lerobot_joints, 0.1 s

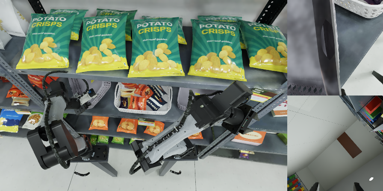R joints -63 41 70 -62 30 -116, 10 -438 358, -11 -87 -47, 64 -43 63, 39. L joints 24 66 41 -48 31 81, 241 241 119, 44 -38 -82, -83 -51 -21, 3. Camera -197 -61 865, 55 0 -84, -1 -100 -1
{"right_j1.pos": -62.7, "right_j2.pos": 40.7, "right_j3.pos": 69.6, "right_j4.pos": -61.9, "right_j5.pos": 30.2, "right_j6.pos": -116.1, "right_grip.pos": 42, "left_j1.pos": 23.6, "left_j2.pos": 66.1, "left_j3.pos": 41.1, "left_j4.pos": -47.7, "left_j5.pos": 31.2, "left_j6.pos": 80.9, "left_grip.pos": 3}

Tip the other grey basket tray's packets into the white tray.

{"right_j1.pos": -62.7, "right_j2.pos": 40.7, "right_j3.pos": 69.6, "right_j4.pos": -61.9, "right_j5.pos": 30.2, "right_j6.pos": -116.1, "right_grip.pos": 43, "left_j1.pos": 27.1, "left_j2.pos": 67.3, "left_j3.pos": 46.1, "left_j4.pos": -55.6, "left_j5.pos": 22.3, "left_j6.pos": 95.3, "left_grip.pos": 0}
